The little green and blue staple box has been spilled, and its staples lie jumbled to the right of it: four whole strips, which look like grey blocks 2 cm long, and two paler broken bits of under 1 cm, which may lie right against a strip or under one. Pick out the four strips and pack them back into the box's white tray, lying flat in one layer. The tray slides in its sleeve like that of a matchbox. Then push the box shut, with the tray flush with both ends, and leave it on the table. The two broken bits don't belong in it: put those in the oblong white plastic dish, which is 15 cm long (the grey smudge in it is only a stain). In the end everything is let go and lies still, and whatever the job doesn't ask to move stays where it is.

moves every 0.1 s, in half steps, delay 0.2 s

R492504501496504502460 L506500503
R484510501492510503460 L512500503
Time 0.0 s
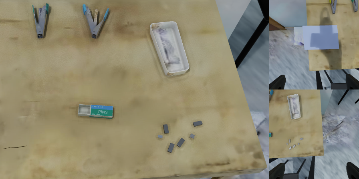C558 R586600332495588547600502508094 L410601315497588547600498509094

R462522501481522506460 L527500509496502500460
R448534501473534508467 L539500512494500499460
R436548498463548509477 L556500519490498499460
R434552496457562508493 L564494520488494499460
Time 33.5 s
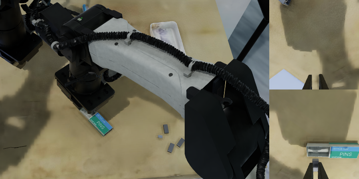C558 R499667340498600501570502429008 L464663360502600504584500446011

R506530499494496495500
R505530494494498495500
R503526494494498495500
R502524496
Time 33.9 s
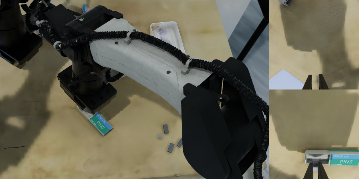C558 R500670341500600499571500430008 L464663360502600504584500446011

R502520496
R502518496
R502518496
R502518496
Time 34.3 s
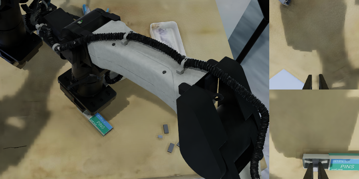C558 R501672341501600498571498430008 L464663360502600504584500446011

R500518496
R502518496
R502518496
R502518496
R502516496
R502518496
R504516498496500498500
R508516503
R513516509496504498500
R519516516498506498500
R520516518498506498500
R522516522500506496500
R520516520503506494500
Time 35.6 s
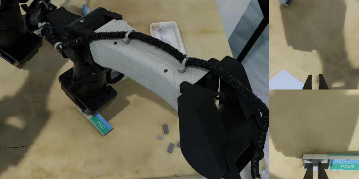C558 R501672341499600497571498430008 L464663360502600504584500446011

R517514516503504494500
R511514509503502492500
R506512503503500492500
R502512498503498492500
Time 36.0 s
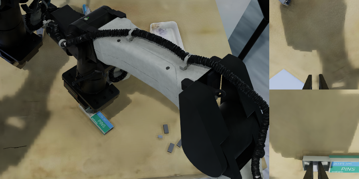C558 R502672342498600496570498428008 L464663360502600504584500446011

R497510494503496492500
R498510496503496492500
R502510498503498492500
R502510498503498494500
R502510498503498492500
R502510498503498492500
R502510498503498492500
R502510498503498494500
R502510498503498494500
R502510498503498494500
R502510498503498494500
R502510498503498494500
R502510498503498494500
R502510498
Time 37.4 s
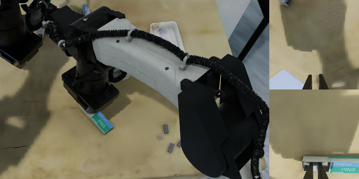C558 R502673342499600496570498429008 L464663360502600504584500446011

R502510498
R502510498
R502510498
R502510498
R502510498
